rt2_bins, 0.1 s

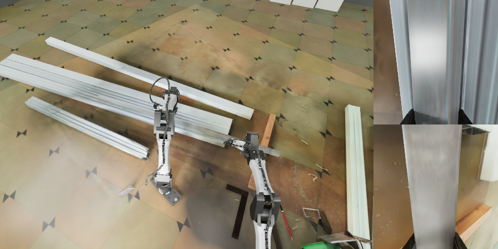R 511 142 76, 59 38 -71, 65 29 70, 36. L 307 614 70, -8 20 -98, 91 41 1, 43. Camera -164 -40 1095, 41 42 -81, 72 -70 0

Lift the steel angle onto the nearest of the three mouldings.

0 128 128 128 128 128 128 255 128 128 127 128 128 128 255
